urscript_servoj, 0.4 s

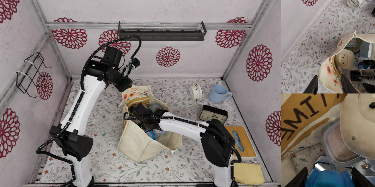R joints 52 114 86 -38 -1 18, 291 68 81, 27 33 -91, 58 -80 -12, 75. L joints -21 109 129 -74 9 29, 410 118 321, 49 -35 -80, -75 -63 -18, 41. Camera -128 62 891, 64 -1 -77, -1 -100 0
servoj([0.8991, 1.9856, 1.5008, -0.6644, -0.0096, 0.3139]) # right
rq_move(51) # right
servoj([-0.3593, 1.9022, 2.2549, -1.2968, 0.1601, 0.5086]) # left
rq_move(143) # left

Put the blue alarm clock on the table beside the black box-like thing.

servoj([0.8425, 1.8884, 1.4153, -0.6190, -0.0333, 0.2817]) # right
rq_move(101) # right
